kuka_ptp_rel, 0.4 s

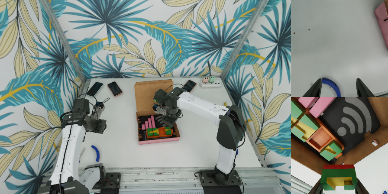R joints 44 108 93 -76 6 -10, 267 -77 127, 4 -9 -100, 80 -59 8, 46. L joints 9 59 55 -62 10 22, 233 310 171, 40 -12 -91, -26 -96 1, 52. Camera -128 65 859, 62 0 -78, -2 -100 -2

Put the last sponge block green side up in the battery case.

R: PTP_REL {A1 6.41, A2 10.50, A3 11.84, A4 -6.52, A5 2.31, A6 -18.45}
R: GRIP(38.3)
L: GRIP(51.9)
